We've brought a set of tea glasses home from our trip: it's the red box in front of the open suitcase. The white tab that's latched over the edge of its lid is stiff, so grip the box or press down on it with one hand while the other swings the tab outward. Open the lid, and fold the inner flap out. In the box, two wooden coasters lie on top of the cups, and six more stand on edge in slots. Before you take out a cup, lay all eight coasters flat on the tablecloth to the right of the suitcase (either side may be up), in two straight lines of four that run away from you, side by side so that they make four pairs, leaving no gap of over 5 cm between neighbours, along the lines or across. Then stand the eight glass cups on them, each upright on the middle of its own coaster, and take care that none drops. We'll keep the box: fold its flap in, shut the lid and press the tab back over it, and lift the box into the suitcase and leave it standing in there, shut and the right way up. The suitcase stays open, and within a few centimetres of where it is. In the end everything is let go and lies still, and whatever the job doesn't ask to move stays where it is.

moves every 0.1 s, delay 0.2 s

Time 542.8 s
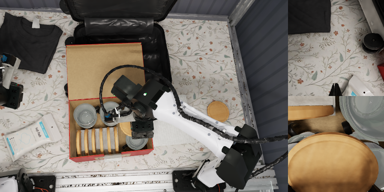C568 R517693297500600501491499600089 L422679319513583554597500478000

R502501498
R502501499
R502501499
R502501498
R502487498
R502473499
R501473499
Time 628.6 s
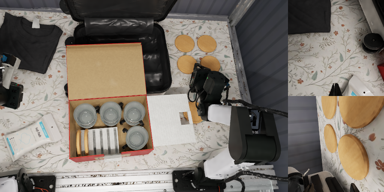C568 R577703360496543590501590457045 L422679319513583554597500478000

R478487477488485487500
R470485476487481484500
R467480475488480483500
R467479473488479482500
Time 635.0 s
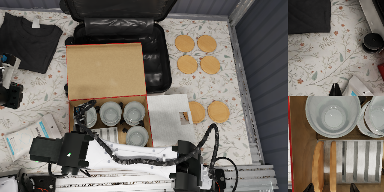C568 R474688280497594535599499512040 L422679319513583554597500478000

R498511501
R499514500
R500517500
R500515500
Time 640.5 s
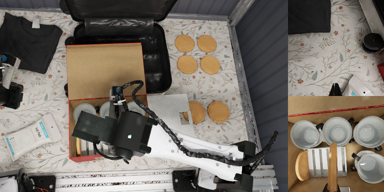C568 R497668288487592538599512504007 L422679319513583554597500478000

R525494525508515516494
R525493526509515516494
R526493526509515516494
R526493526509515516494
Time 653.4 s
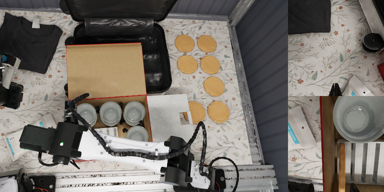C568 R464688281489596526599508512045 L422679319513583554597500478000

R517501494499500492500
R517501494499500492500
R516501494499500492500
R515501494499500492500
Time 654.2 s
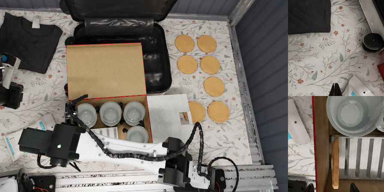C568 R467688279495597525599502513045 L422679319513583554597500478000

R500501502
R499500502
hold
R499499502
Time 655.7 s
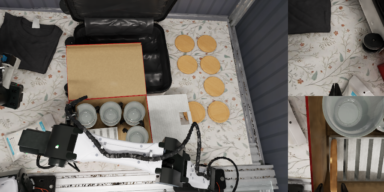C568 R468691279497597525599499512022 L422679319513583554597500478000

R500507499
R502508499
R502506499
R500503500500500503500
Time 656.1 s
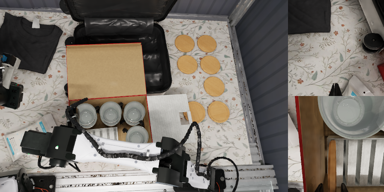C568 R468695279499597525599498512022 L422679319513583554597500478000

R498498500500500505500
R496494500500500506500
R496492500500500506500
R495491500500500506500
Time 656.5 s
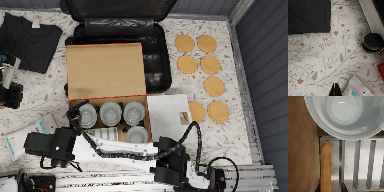C568 R470698279502597525599495512022 L422679319513583554597500478000

R496491500500500506500
R496491500500500506500
R495491500500500505500
R496491500500500504500
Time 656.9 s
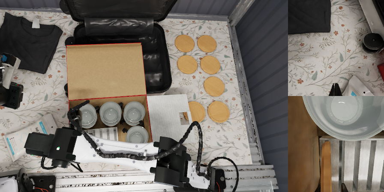C568 R470699279501597525599496512022 L422679319513583554597500478000

R498495499
R499497499
hold
hold
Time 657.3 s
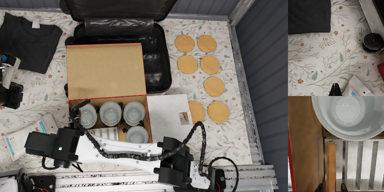C568 R469697279497597526599500512022 L422679319513583554597500478000

hold
R500499499499500500478
R500500499499500500478
R501499499500500500492
R502500500500500499494
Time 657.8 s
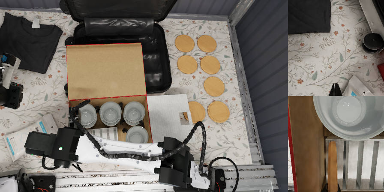C568 R468697279496597525599501512007 L422679319513583554597500478000

R503500500500500499494
R503500500500500499494
R502500500
R502500500
R502500500
hold
R502492500
R503484500500500500494
R503478500500500501494
R504477500500500502494
R505479500500500503494
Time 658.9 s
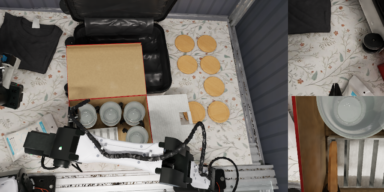C568 R468694279496597525599502512007 L422679319513583554597500478000

R504482500
R508480503499499504494
R512477505499499505494
R518472509499499507494
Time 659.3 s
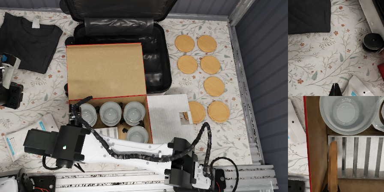C568 R469687278493597525599505512007 L422679319513583554597500478000

R522469512499499508494
R524472514499499508494
R524477514499498507494
R525487515501503507494
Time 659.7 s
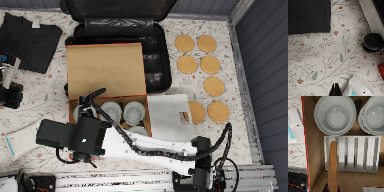C568 R476676281485596524599512511007 L422679319513583554597500478000

R525493515503509508494
R526499517505513509494
R526499521507516510494
R527498527508519511494
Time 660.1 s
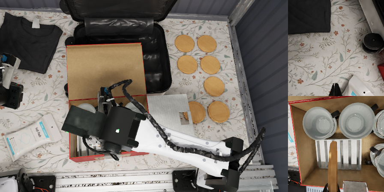C568 R488670285481595525598518506007 L422679319513583554597500478000

R528497529509520511494
R528498530510520511494
R529498530510520510494
R528498530510520510494
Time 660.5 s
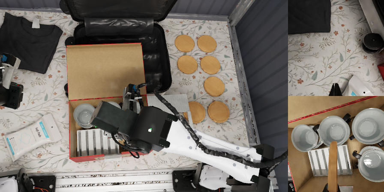C568 R501669290478592533596527489007 L422679319513583554597500478000

R529497531510520510494
R529498530510520510494
R530497531510520509494
R530497531510520509494
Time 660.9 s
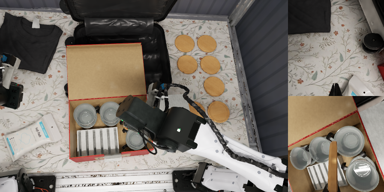C568 R514668297477587543589537473007 L422679319513583554597500478000

R531497531510520509494
R531497530510520509494
R531496530510519509494
R531496531511520509494
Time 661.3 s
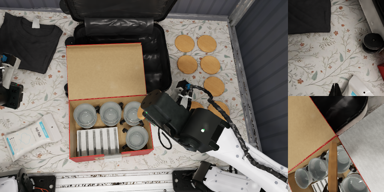C568 R526666303480582553578546458007 L422679319513583554597500478000

R532498532511520509494
R532500532511521509494
R532500533511522510494
R530502533512523510494
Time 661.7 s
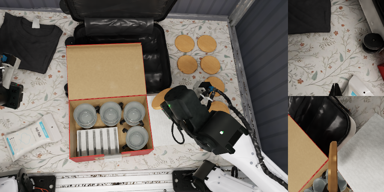C568 R539666309485577562563556446007 L422679319513583554597500478000

R529503533513523511494
R528506533512517511494
R529507534512512511494
R526509535511504511494
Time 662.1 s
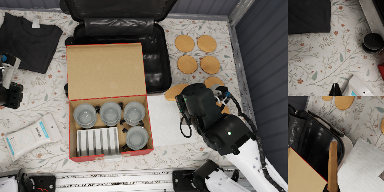C568 R552669315494572570544564437007 L422679319513583554597500478000

R521511534511496510494
R515515534512490510494
R511517534513487510494
R507518534514486510494
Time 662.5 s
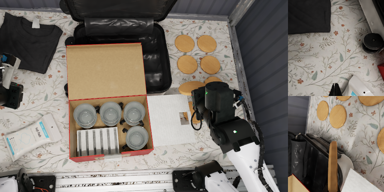C568 R566675322497568573528571435007 L422679319513583554597500478000

R505517535515486510494
R505518535516486509494
R507518534517486509494
R509516533518487508494
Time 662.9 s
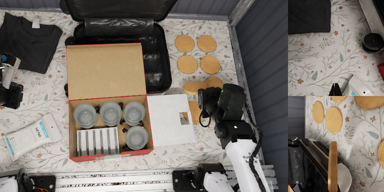C568 R573687327487566574522575438007 L422679319513583554597500478000

R510515533519487508494
R508514532520487507494
R507512530520488506494
R503503525519490503494
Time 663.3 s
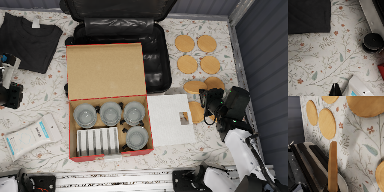C568 R578700333476561576515580441007 L422679319513583554597500478000

R499500522518491500494
R497499519516493497494
R497504516513494497494
R497506512510495497494
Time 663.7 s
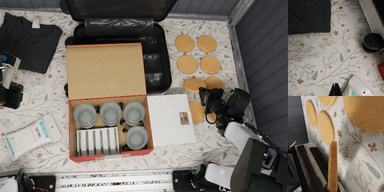C568 R580706338469553579512585448007 L422679319513583554597500478000

R498504511509496497494
R498500509509497497494
R498501507508497497494
R497503505507497498494
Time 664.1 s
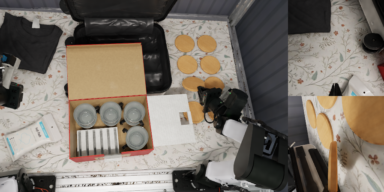C568 R580710340468550580512586451007 L422679319513583554597500478000

R497506505506497498494
R496507504506497498494
R496505504506497498494
R496501504506497498494
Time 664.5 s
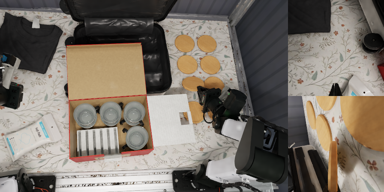C568 R581712341468549581513587452007 L422679319513583554597500478000

R496500503505497498494
R496500502504497498494
R496500502504497498494
R496500502504497498494
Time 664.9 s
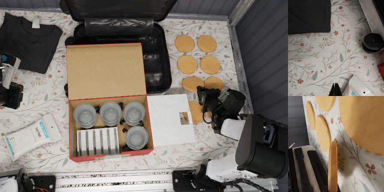C568 R581712342468548582513588454007 L422679319513583554597500478000

R496500502504497498494
R497499502503497499494
R498499501
R498499501
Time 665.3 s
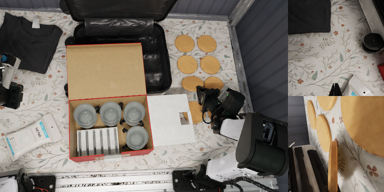C568 R580713342468547582515588456007 L422679319513583554597500478000

hold
hold
hold
hold
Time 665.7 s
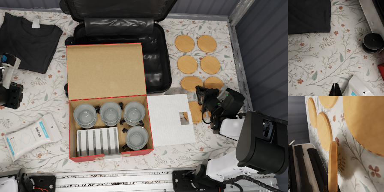C568 R580713342466546582516589457007 L422679319513583554597500478000

R501499500500500500539
R501499500500501500539
R501499500500501500527
hold
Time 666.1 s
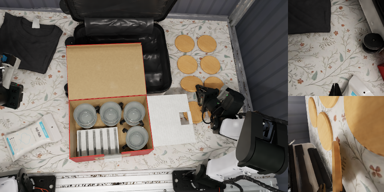C568 R580713342466546582516589457031 L422679319513583554597500478000

hold
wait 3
R505500489
R510499478
R511488475
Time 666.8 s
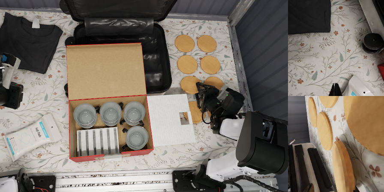C568 R579713342466546582516589457045 L422679319513583554597500478000

R511476478
R502466484501497500500
R496466484498496501500
R488473484495492497500
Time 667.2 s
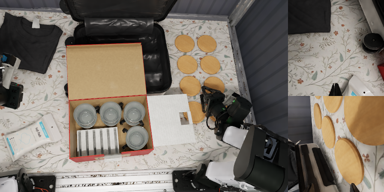C568 R584707336469543585516590460045 L422679319513583554597500478000

R486476486495488492500
R480478485496484488500
R474479483496481485500
R469478482496479483500
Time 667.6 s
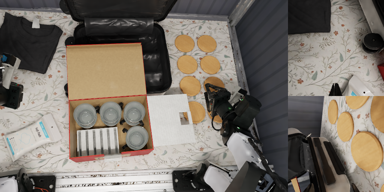C568 R582694333467542584524590464045 L422679319513583554597500478000

R468477482497479482500
R468480482497481481500
R467484481497482481500
R466488481498482481500
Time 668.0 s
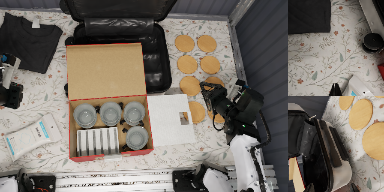C568 R573684330459547578546585474045 L422679319513583554597500478000

R468490483498482481500
R468493485499482482500
R469494486499481482500
R468496487500481483500
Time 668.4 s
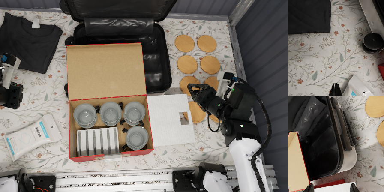C568 R560678325452554569565575487045 L422679319513583554597500478000

R467497488500480483500
R465500489500480483500
R464501490500481483500
R464501490501482484500
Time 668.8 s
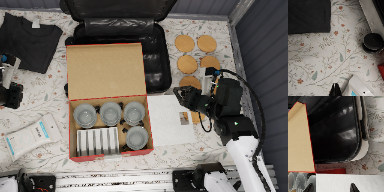C568 R547676321446561558577564505045 L422679319513583554597500478000

R465501491502483484500
R466502492502483484500
R466502492502483484500
R466502492502483485500
